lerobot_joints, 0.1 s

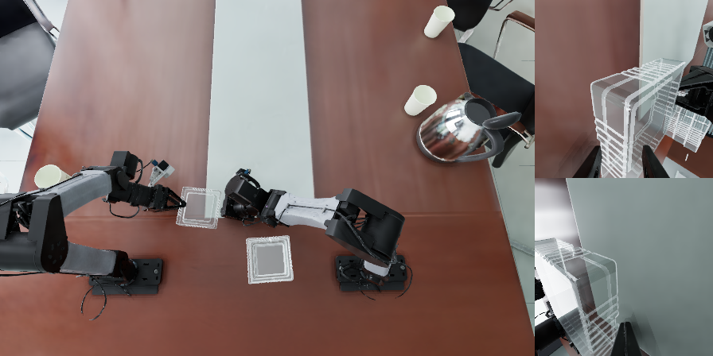R joints 63 112 58 4 -14 74, 174 79 12, 6 66 -75, -9 -74 -67, 1. L joints -2 93 36 -41 51 7, 189 210 28, -12 -77 -62, -6 -62 78, 36. Camera 4 -40 874, 30 -2 -95, -1 -100 1
{"right_j1.pos": 62.8, "right_j2.pos": 112.0, "right_j3.pos": 57.6, "right_j4.pos": 3.9, "right_j5.pos": -14.4, "right_j6.pos": 74.0, "right_grip.pos": 1, "left_j1.pos": -2.4, "left_j2.pos": 93.5, "left_j3.pos": 36.3, "left_j4.pos": -40.7, "left_j5.pos": 51.3, "left_j6.pos": 7.4, "left_grip.pos": 38}

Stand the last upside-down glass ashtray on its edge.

{"right_j1.pos": 63.4, "right_j2.pos": 113.7, "right_j3.pos": 61.7, "right_j4.pos": 2.4, "right_j5.pos": -13.8, "right_j6.pos": 74.9, "right_grip.pos": 1, "left_j1.pos": -5.9, "left_j2.pos": 90.7, "left_j3.pos": 35.2, "left_j4.pos": -36.1, "left_j5.pos": 52.2, "left_j6.pos": 1.0, "left_grip.pos": 38}
